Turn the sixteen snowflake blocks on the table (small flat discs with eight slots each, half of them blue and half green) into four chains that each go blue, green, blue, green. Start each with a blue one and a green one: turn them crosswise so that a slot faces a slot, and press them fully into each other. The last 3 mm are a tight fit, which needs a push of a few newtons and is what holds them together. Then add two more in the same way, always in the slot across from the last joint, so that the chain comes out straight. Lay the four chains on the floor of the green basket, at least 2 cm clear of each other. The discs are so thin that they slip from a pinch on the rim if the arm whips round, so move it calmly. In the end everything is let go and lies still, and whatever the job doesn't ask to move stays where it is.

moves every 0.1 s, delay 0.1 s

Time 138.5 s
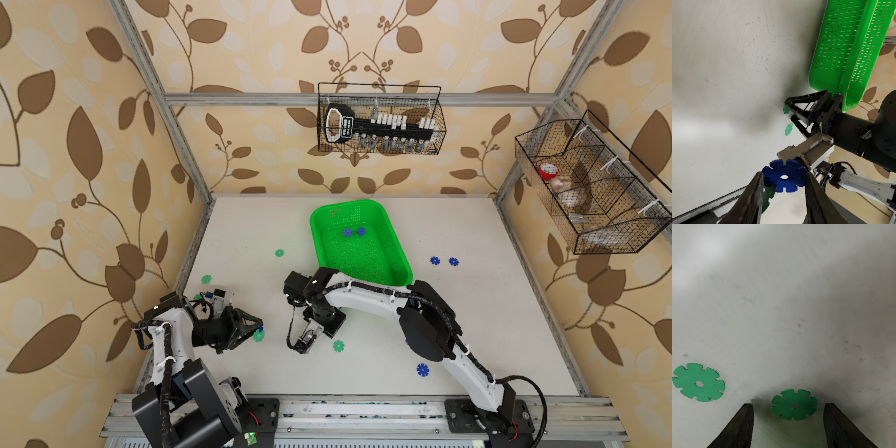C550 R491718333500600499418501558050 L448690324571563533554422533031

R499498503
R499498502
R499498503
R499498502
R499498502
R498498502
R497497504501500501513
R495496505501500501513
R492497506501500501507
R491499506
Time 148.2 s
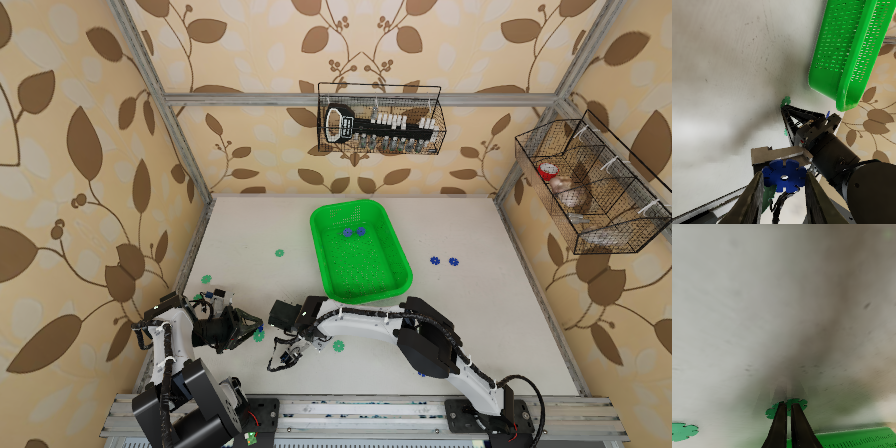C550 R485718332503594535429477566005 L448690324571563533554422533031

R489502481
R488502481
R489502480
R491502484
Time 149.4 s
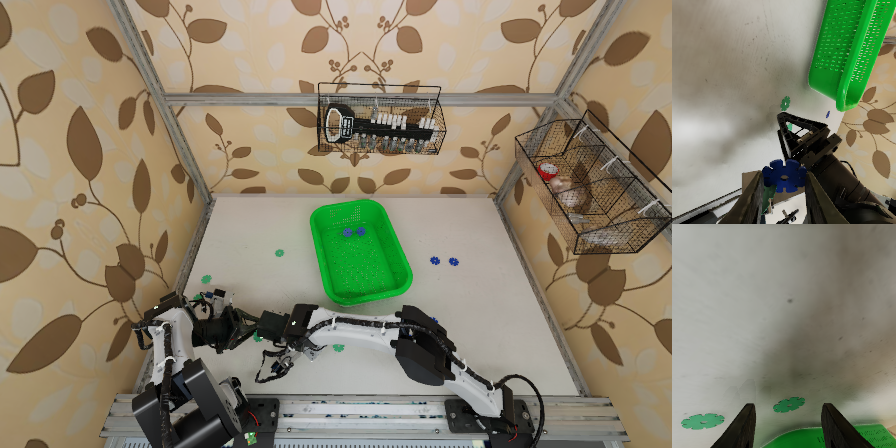C550 R481714326504594534429478567048 L448690324571563533554422533031

R497494494
R496495495
R495494495
R495495495
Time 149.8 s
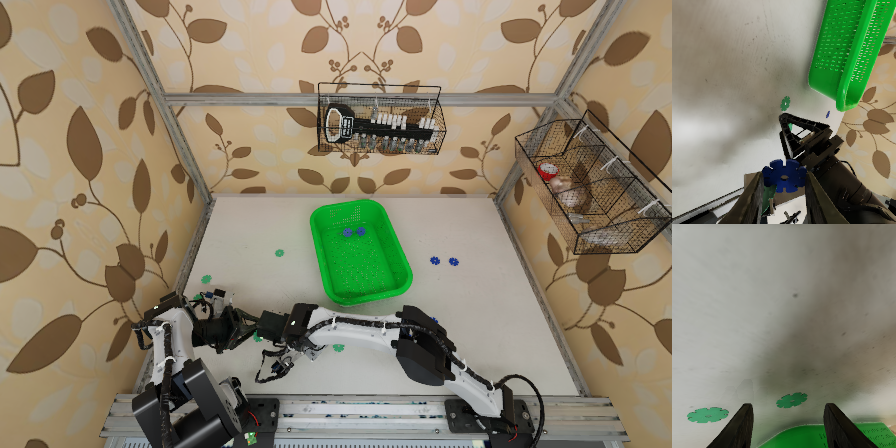C550 R481713326504594534429479568050 L448690324571563533554422533031

R497498497
R500501498
hold
hold
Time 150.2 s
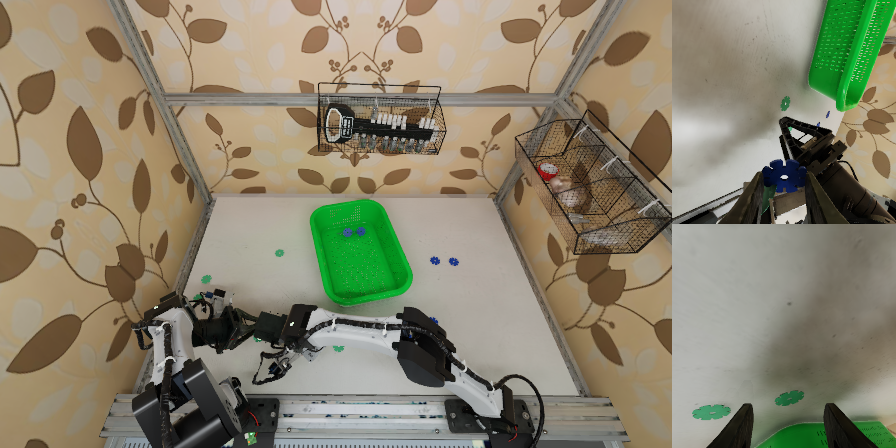C550 R480712325503594533430479568050 L448690324571563533554422533031

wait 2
R502495502497498500500
R503488504494497500500
R508489512488494501500
R513491520483492501500
R513495519486493501500
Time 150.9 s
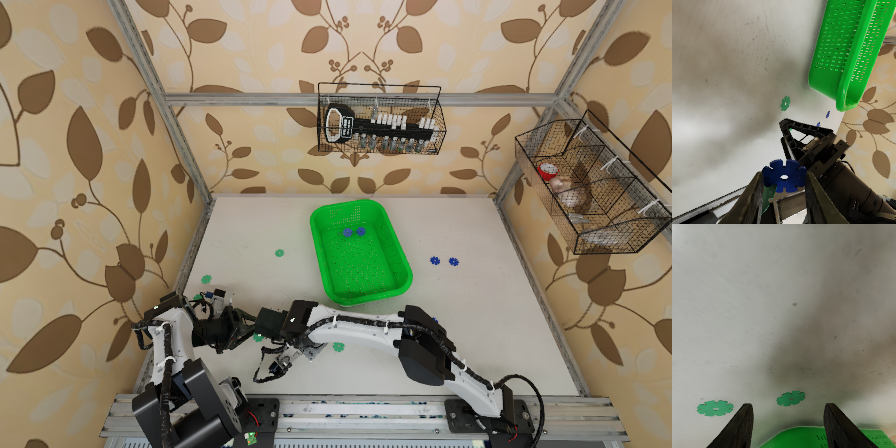C550 R481712325503596526428484567050 L448690324571563533554422533031

R511498516486492502500
R505501509487490503500
R502503505487489503500
R502504504489491502500
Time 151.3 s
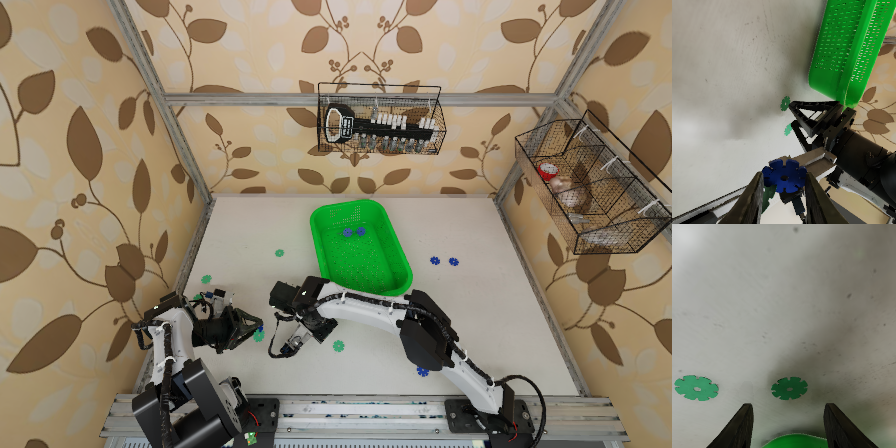C550 R485713332502599514425492566050 L448690324571563533554422533031

R502506506491493502500
R503507505493495501500
R502507504494495501500
R501506504495496501500
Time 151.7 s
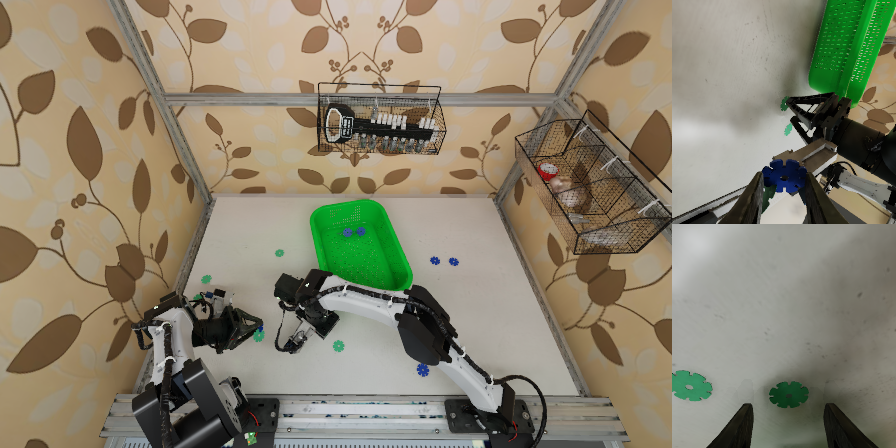C550 R486715333500600506422497562050 L448690324571563533554422533031

R501506505495496501500
R502505506495496501500
R502503505496497501500
R502501503497498501500
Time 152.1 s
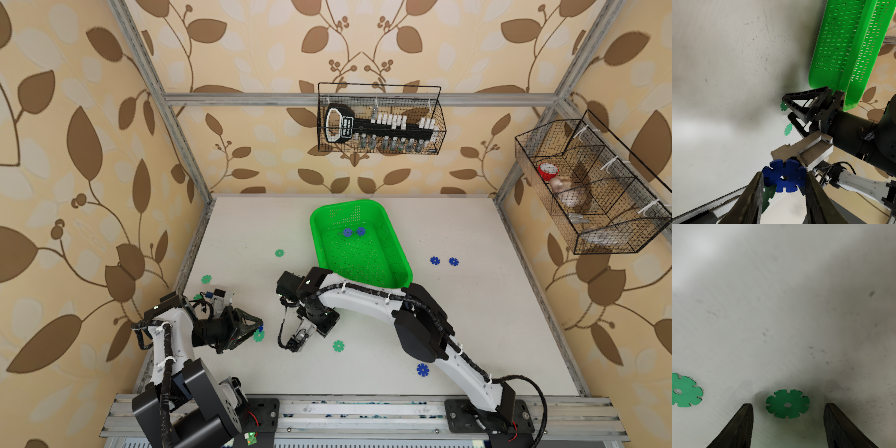C550 R486718335500600502420499560050 L448690324571563533554422533031

hold
R500498500
R500498501
R500498501
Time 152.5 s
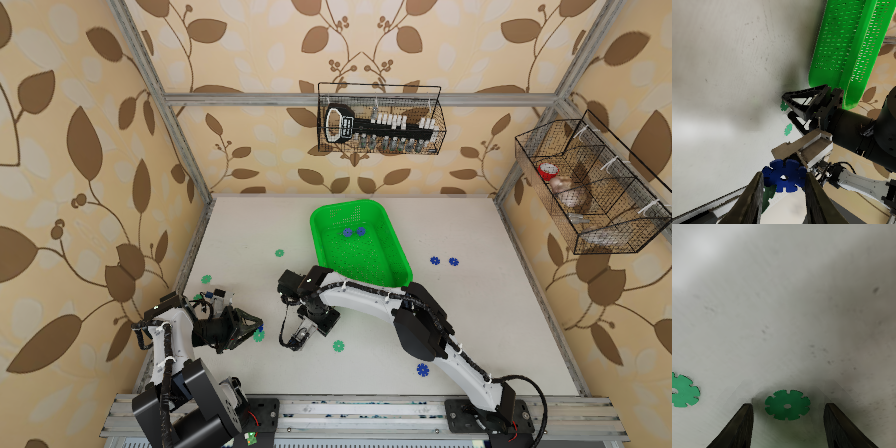C550 R486718335500600501420499560050 L448690324571563533554422533031

R501498501
R502499501
hold
hold
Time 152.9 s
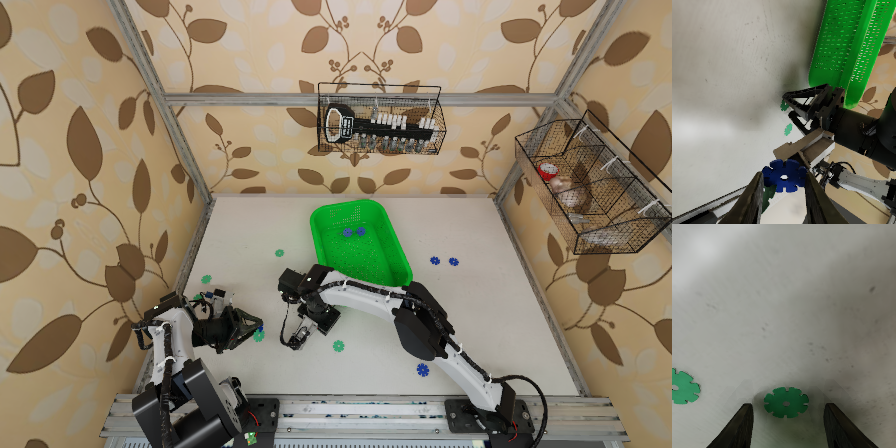C550 R487718335499600500419499559050 L448690324571563533554422533031

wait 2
R501501501
R502502501
R501503501
R501504501
R501505501
R501507500
R501508500
R501508500
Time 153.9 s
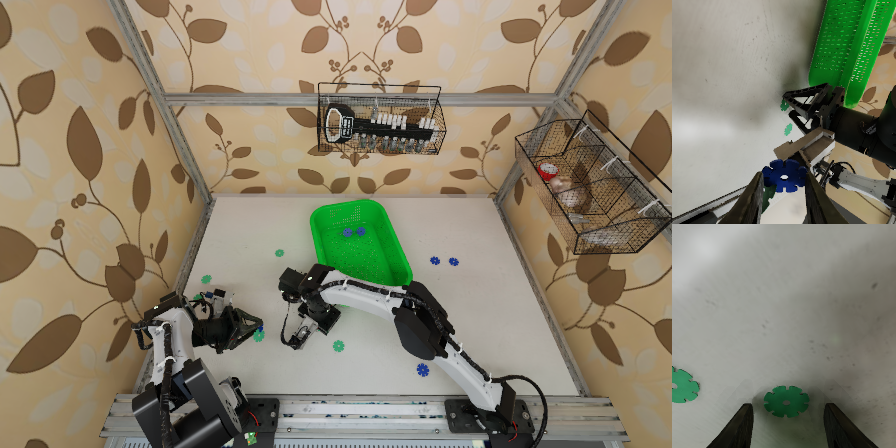C550 R487718335499600500419500559050 L448690324571563533554422533031

R501506500
R501506500
R501505500
R500504501
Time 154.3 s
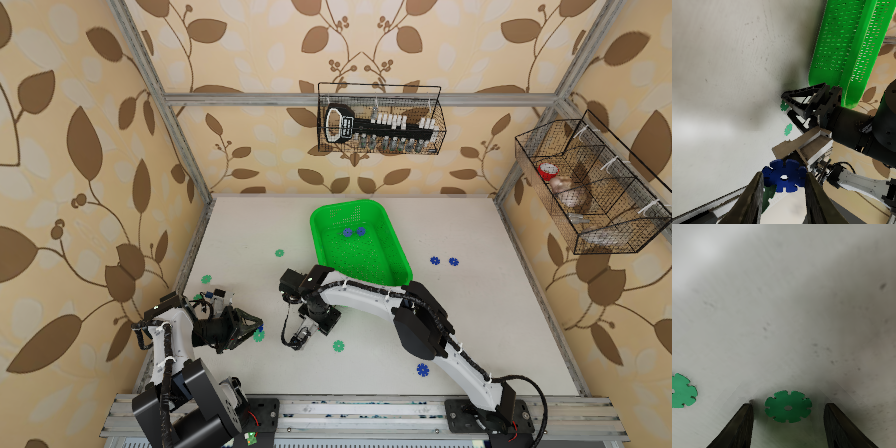C550 R487719335499600499419500559050 L448690324571563533554422533031

R500503501
R500503501
R500503501
R500503501
R501503500
R501503500
R501503500
R501503500
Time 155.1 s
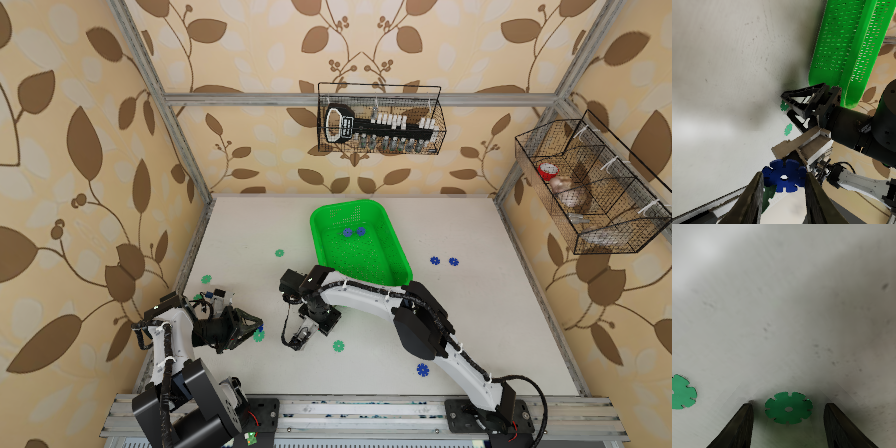C550 R487719335499600500419500559050 L448690324571563533554422533031

R501503500
R501503500
R501503500
R501503500
R501503500
R501503500
R501503500
R501503500500500499492
R501503500500500499492
R501503500500500499484
R501503500500500499484
R501503500500500499484
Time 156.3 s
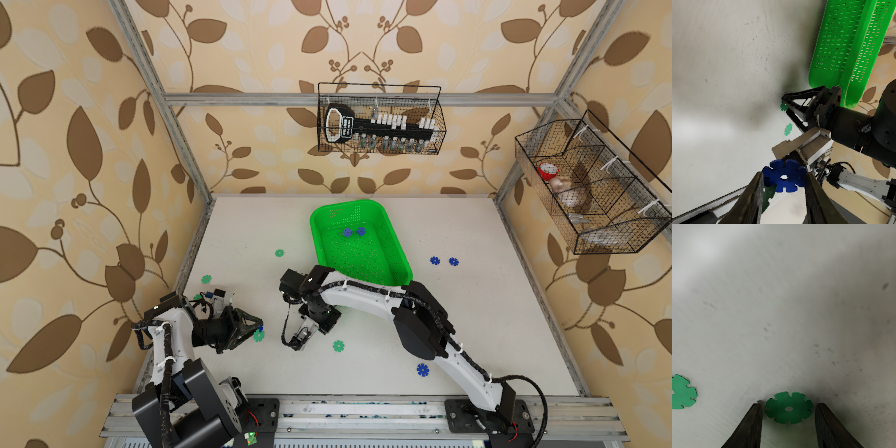C550 R487719335499600499419500559035 L448690324571563533554422533031

R501503500500500499488
R501503500500500499492
R501503500500500499492
R501503500500500499492
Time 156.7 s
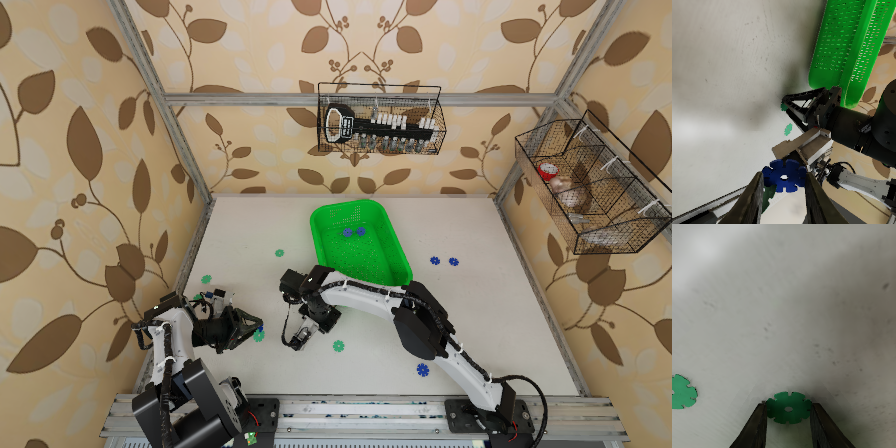C550 R487719335499600499419500559031 L448690324571563533554422533031

R501503500
R501499500
R501496500
R500493500
R500490501
R500481497
R500473492
R503460488
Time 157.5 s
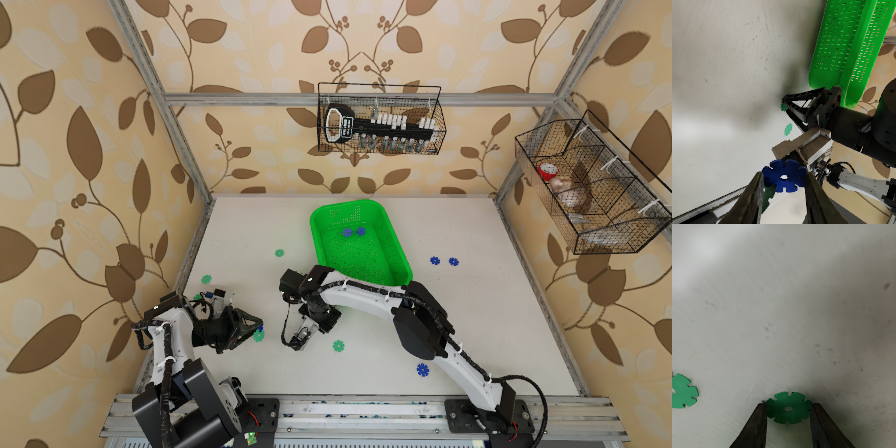C550 R488719335500600499419501559031 L448690324571563533554422533031

R506448485
R505447486502501502490
R506435486502501505490
R509428486503502506490
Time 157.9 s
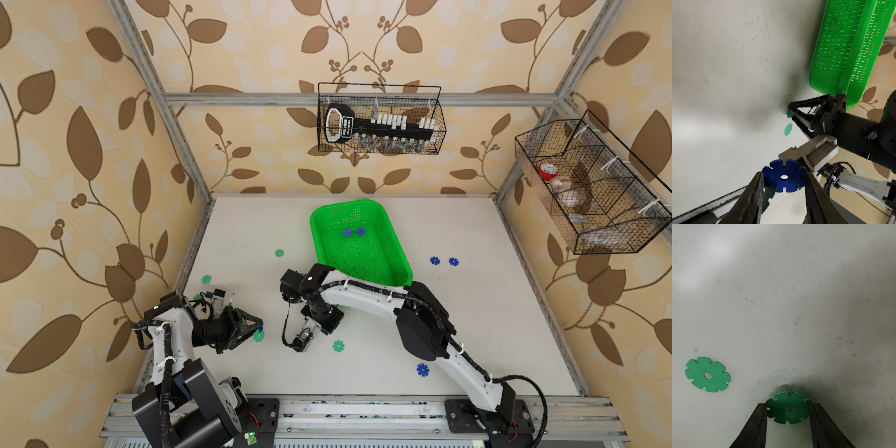C550 R490715332504600497420505559031 L448690324571563533554422533031

R513424486502503506490
R511438487502503505490
R510448488498509505490
R508456489494516507490
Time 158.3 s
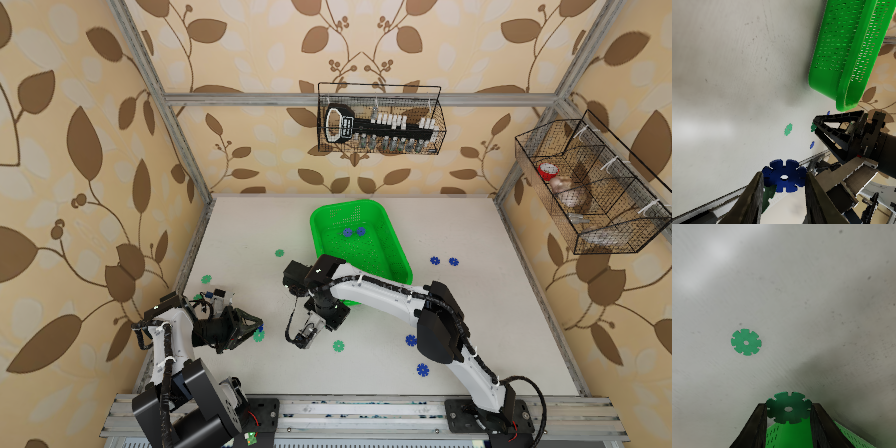C550 R493702330502600498421502562031 L448690324571563533554422533031

R507459491492521509490
R506457492491524511490
R506458493491526512490
R506461492490527511490
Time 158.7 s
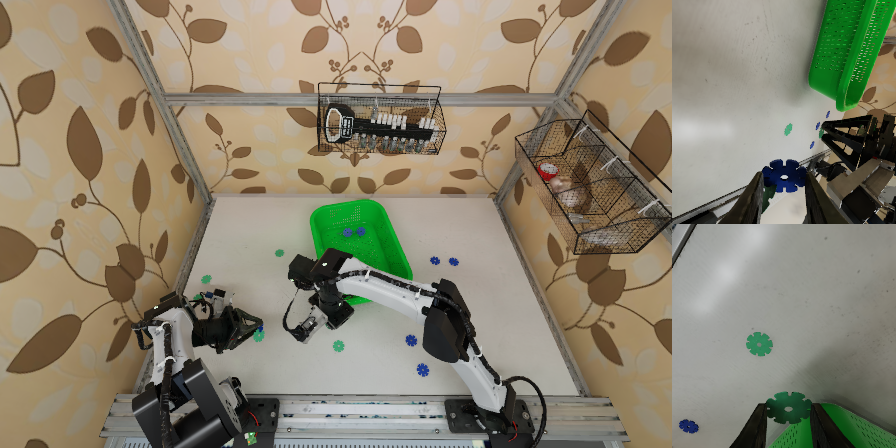C550 R495698329497600491433505574031 L448690324571563533554422533031

R503465491489527511490
R500466492490527512490
R499465493490527513490
R498464494490527514490
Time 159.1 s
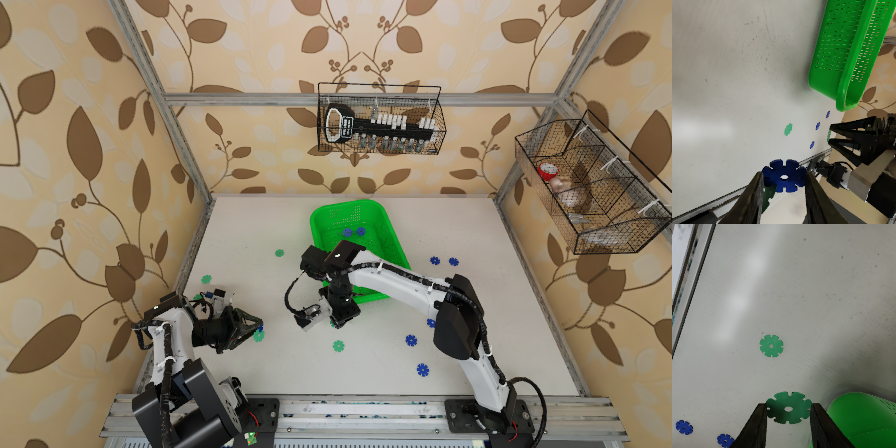C550 R498696328490598482454512588031 L448690324571563533554422533031

R497463495491527514490
R496463495491527514490
R496464496491527514490
R495464496491527515490
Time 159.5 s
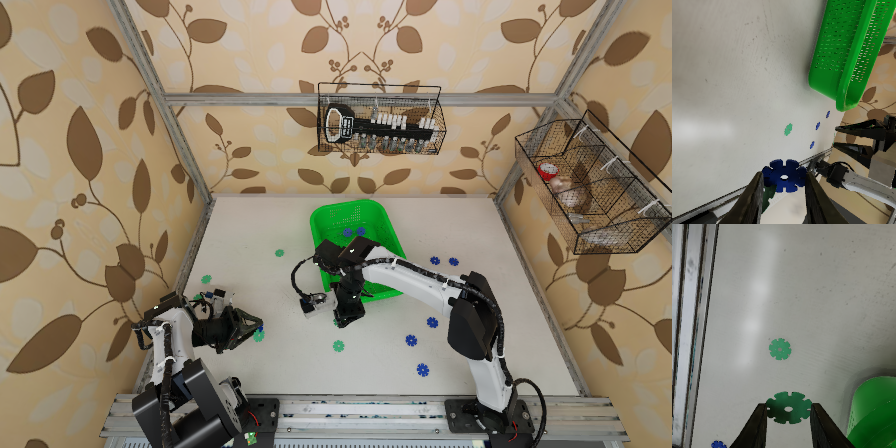C550 R500693327480595476478519596031 L448690324571563533554422533031

R495464497491527515490
R494463498491527515490
R494463499491527515490
R494464500491527515490
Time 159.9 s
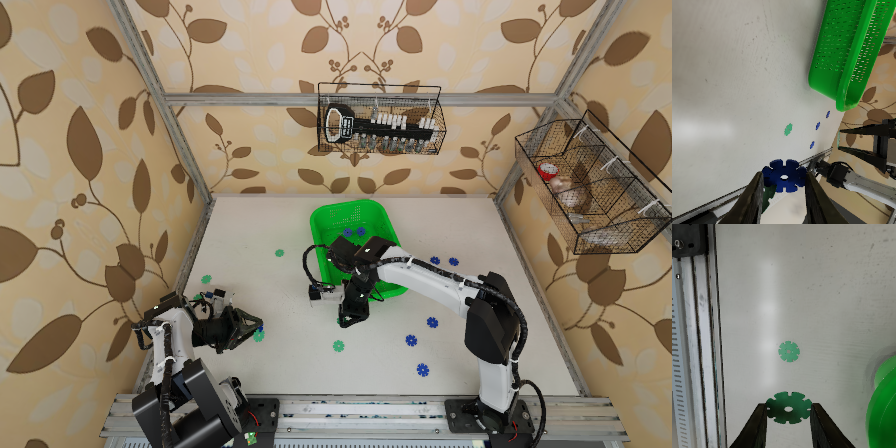C550 R502691326468591474503528596031 L448690324571563533554422533031

R494464500492527515490 L505500496
R493463501492527515490 L510500493
R493463502492526516490 L520500488
R493463503492526516490 L528501484
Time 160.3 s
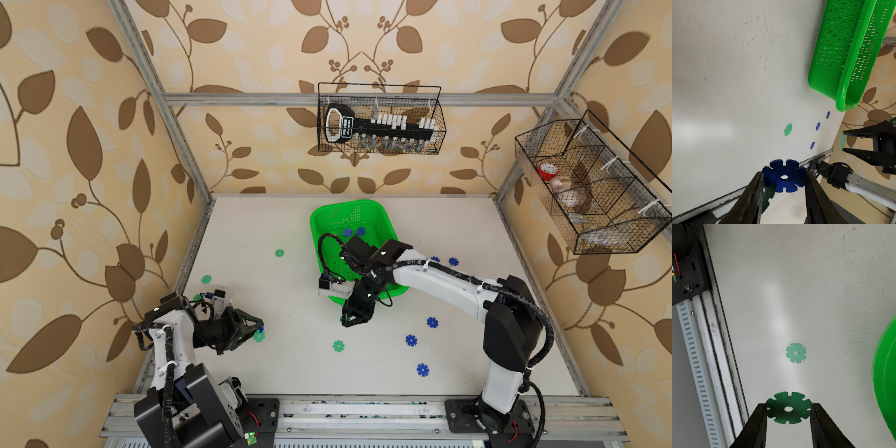C550 R504689326457587476527538589031 L449690323570563533554422532031

R494464504493525516490 L535501484
R493464504494524515490 L538501486498497498490
R491465504496519514490 L531501492498496497490
R491465505497518514490 L531501497497493497490
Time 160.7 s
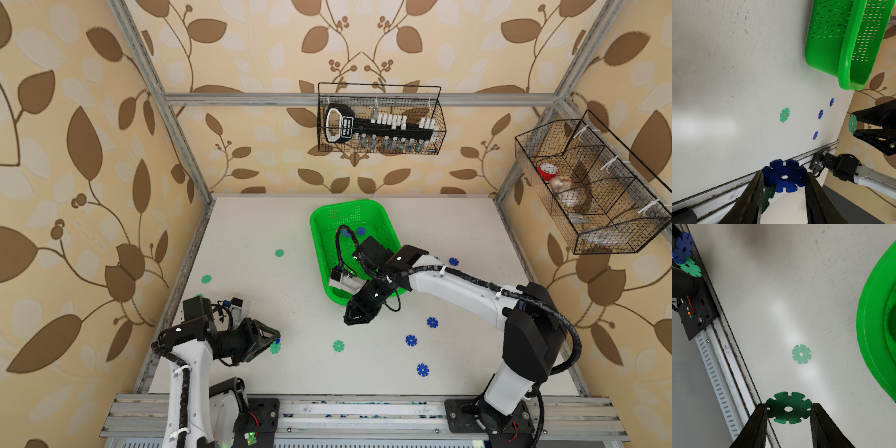C550 R505688326447583480545547576031 L461690315571563531557423527031

R492466505497517514490 L531502501496491498490
R494467505497517514490 L534502503497491499490
R494465506497517514490 L534499512499487499490
R493465506497518514490 L534498521500484500490
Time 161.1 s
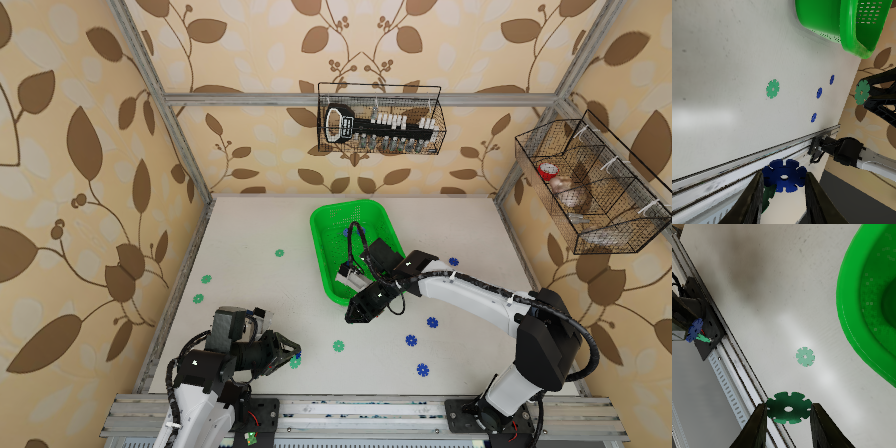C550 R506687327441579486557554562031 L475692307574564521558423527031

R493465506498517514490 L536494526503482499490
R494466506498517514490 L538490533505481497490
R494466508498518514490 L541489536507481496490
R494466509499518514490 L543487536508483494490
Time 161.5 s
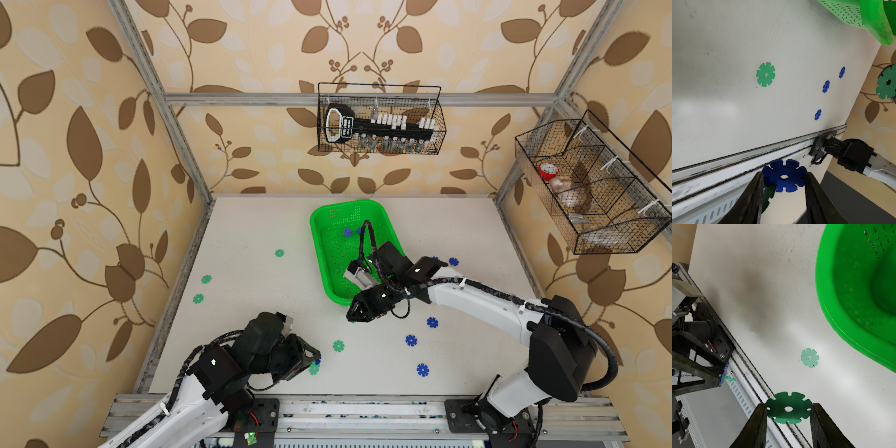C550 R506686327436576490564559549031 L486694306570568519562428531031

R494466509499518514490 L546482537510486492490
R495466510499519514490 L550476538511488490490
R495467512500518513490 L548470537511490489490
R497467514500521513490 L550464539512492487490
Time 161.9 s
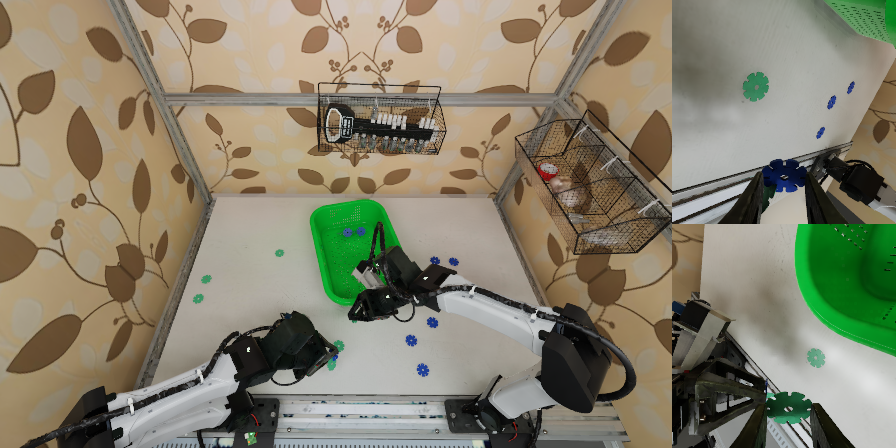C550 R507685327432573497569566530031 L498700311564574522564433537031

R497467515499523514490 L549464540512493487490
R498468515498526514490 L543466538511494487490
R498466517498527515490 L537469535510495489490
R497466518498528515490 L526469530509496489490
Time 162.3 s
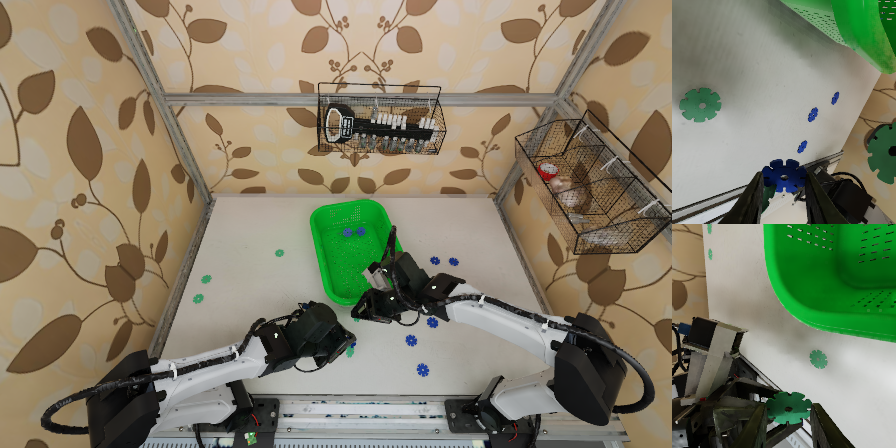C550 R509686328430571505571570511031 L507698317565572525562431537031

R497466518498528515490 L519469526509496490490
R497467518498528515490 L513471523509497491490
R497467518498528515490 L512473520508497492490
R496469516498528515490 L512475517508498492490
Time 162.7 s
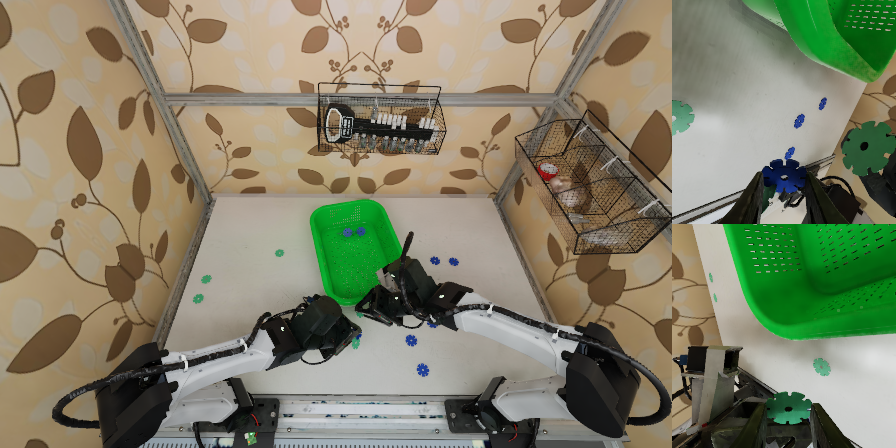C550 R511686332430569518568572485031 L509695321566570528559429538031

R496469516499528515490 L512477514508499493490
R496472515501522514490 L511479512507499493490
R495474515504515513490 L511479512507499493490
R494474514506510512490 L511479513507499493490
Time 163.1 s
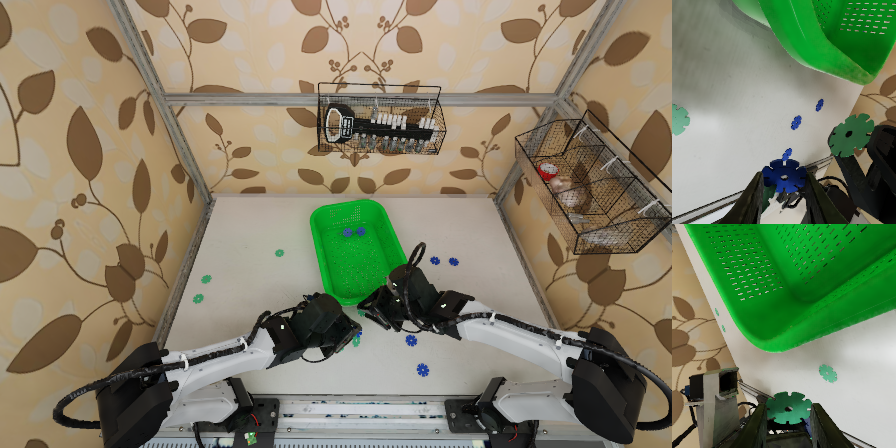C550 R513688334433569528559572464031 L510695322566569528559429538031

R492474512507507511490 L511479513507499493490
R492472509508505511490 L510480512507499493490
R491472506509503510490 L507485509506499495490
R491472503509502509490 L504491506504499497490
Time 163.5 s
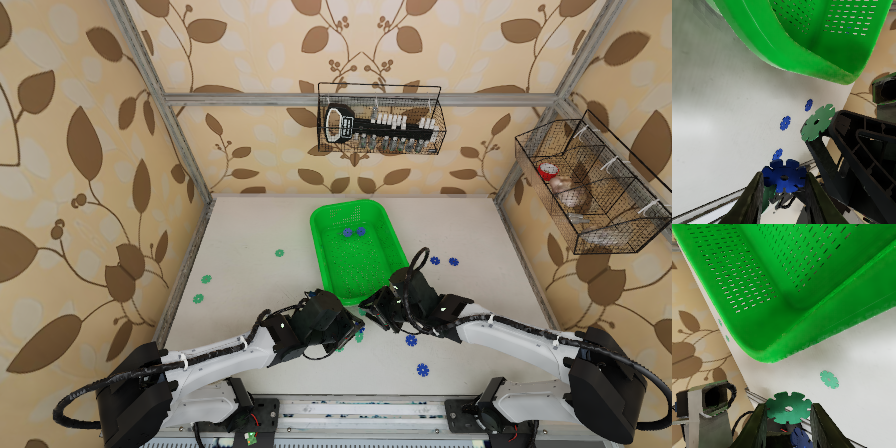C550 R513690335434569531556572459031 L512691324569566531556425535031

R490470502509501509490 L501495503
R489467504510501510490 L500497502
R490466506510501510490
R490466506510501510490
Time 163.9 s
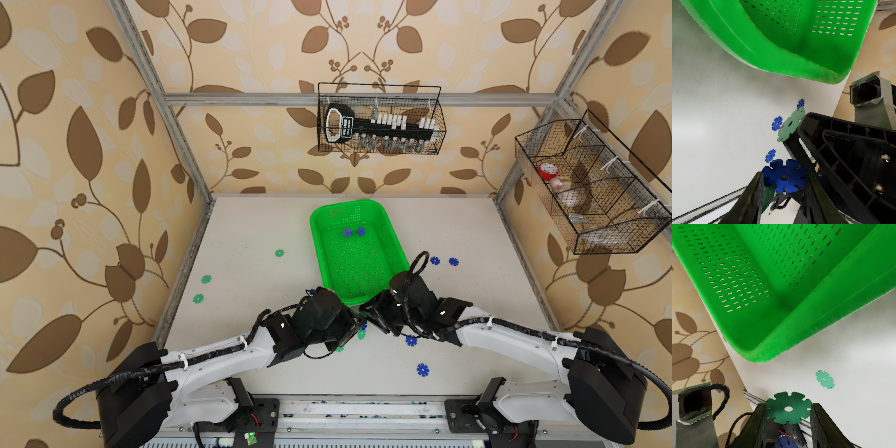C550 R514692334435569532556572458031 L513690325571563532554423533031

R490465507509501510490
R490466506509500510490
R491469506508500508490
R493479505506500506490
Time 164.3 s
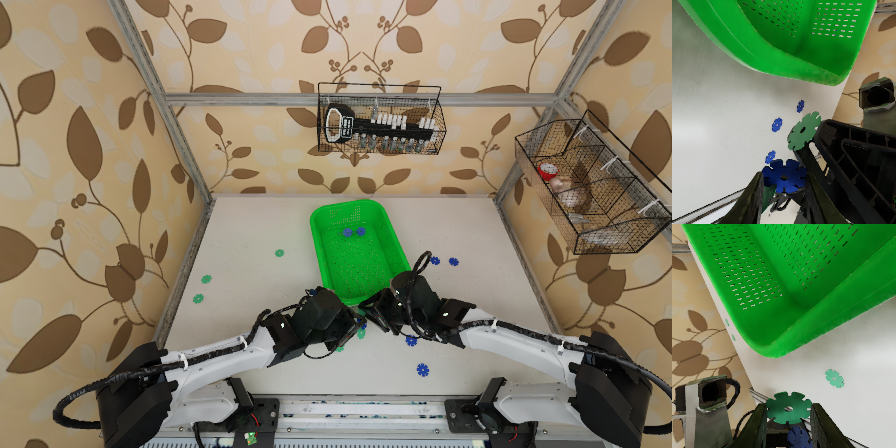C550 R513687334432564535552576461031 L513690325570563533554423533031

R495488504503500503490
R496492503
R497494502
R498496501
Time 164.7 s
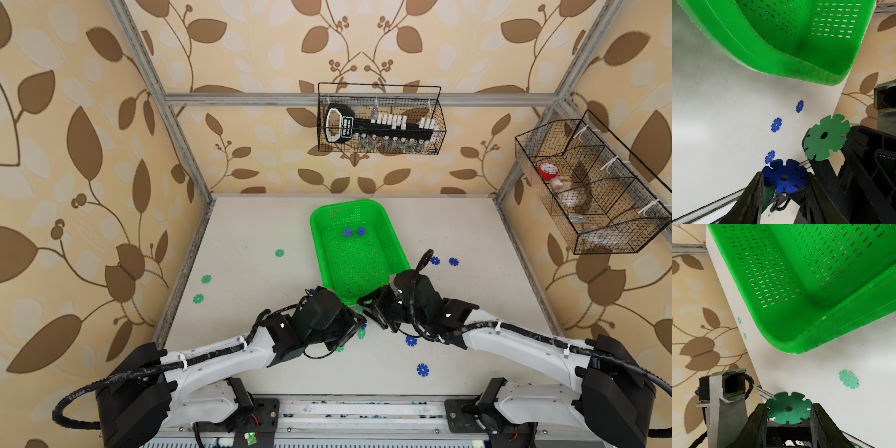C550 R511684335430560537549579464031 L513689325570563533554423533031

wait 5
R501502500
R501502500
R501502500
R501502500
R501502500
R501502499 L499500501499498500490
R501502500 L498499503499497499490
R501502500 L498498504499497499490
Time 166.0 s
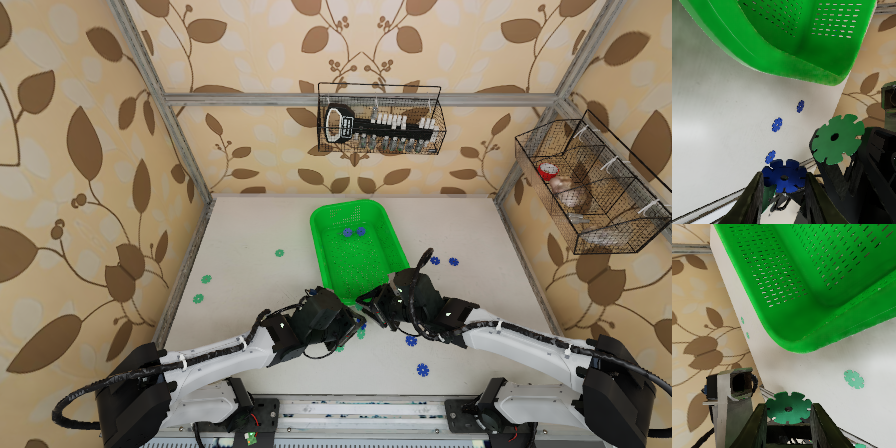C550 R511683335429560537549580465031 L512689325570563533554423533031

L499498505
L499499505
L500499504
L500501502
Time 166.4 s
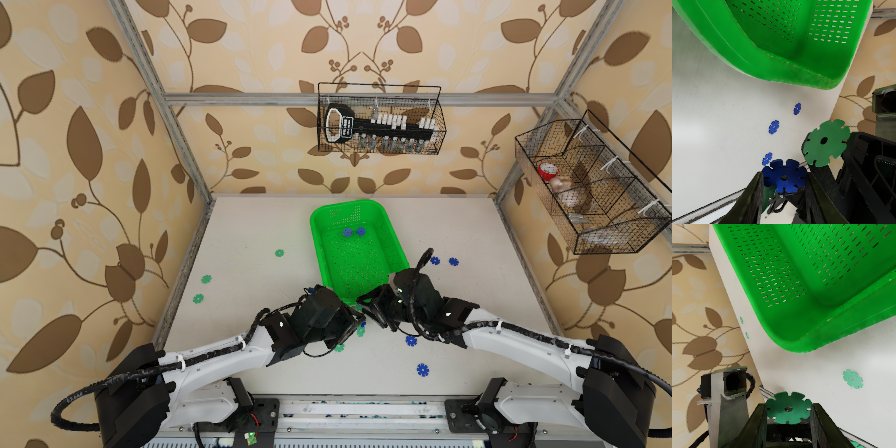C550 R511683335429560537549580465031 L512688327570562534553422534031

L500502500
L500503500
L500503500
L500503500
L500503500
